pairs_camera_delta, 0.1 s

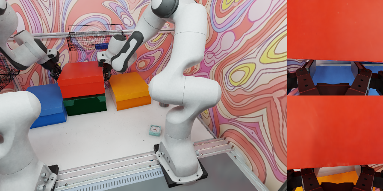R -271 -135 1108, -43 56 71, -26 -83 50, 59. L -539 -119 1057, 29 60 74, 29 69 -67, 60. Camera 644, 0 -86 -52

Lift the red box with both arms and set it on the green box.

R: position x=-37 y=+0 z=-8 rotation rx=-0.6 ry=-2.5 rz=+3.1 grip=+1 | L: position x=+31 y=+7 z=+30 rotation rx=-0.9 ry=+3.9 rz=-0.5 grip=-1
